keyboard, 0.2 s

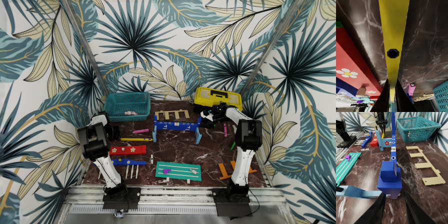R 243 784 534, -86 51 3, 4 1 100, 40. L -325 858 448, 24 97 2, 0 -2 100, 12. Camera 893, 2 78 63, 100 -2 0

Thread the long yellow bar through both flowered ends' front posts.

R> a4 f2 s1 L> x12
